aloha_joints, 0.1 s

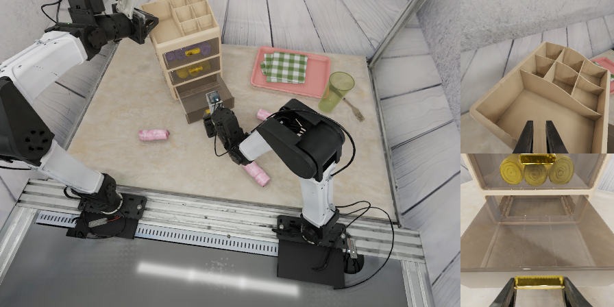R joints 52 117 46 48 18 7, 349 48 60, 79 49 -37, 53 -85 0, 47. L joints 0 92 76 -8 26 12, 486 231 289, 83 -44 -35, -48 -88 -2, 13. Camera -102 -77 708, 42 6 -91, 14 -99 0
[0.003, 1.611, 1.327, -0.133, 0.448, 0.212, 0.14, 0.900, 2.040, 0.809, 0.835, 0.318, 0.119, 0.52]

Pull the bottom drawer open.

[0.002, 1.623, 1.308, -0.153, 0.440, 0.207, 0.13, 0.917, 1.990, 0.737, 0.854, 0.341, 0.131, 0.66]
